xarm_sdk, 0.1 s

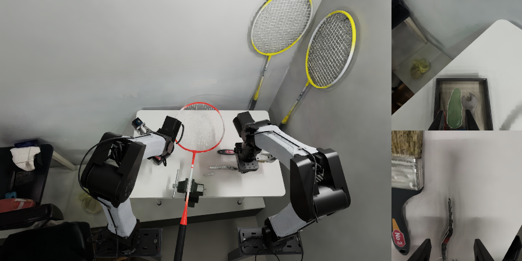R 253 -162 49, 0 0 -100, -100 -6 0, 48. L 360 209 35, 48 51 -71, 73 -69 0, 25. Camera -98 39 859, 53 -3 -85, -2 -100 3
right.set_servo_cartesian([252.9, -161.9, 49.3, 179.9, 0.2, -86.4])
right.set_gripper_position(428)
left.set_servo_cartesian([360.4, 209.5, 35.3, -180.0, -44.9, 46.6])
left.set_gripper_position(222)

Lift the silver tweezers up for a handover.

right.set_servo_cartesian([253.1, -162.0, 49.4, 179.9, 0.1, -86.3])
right.set_gripper_position(372)
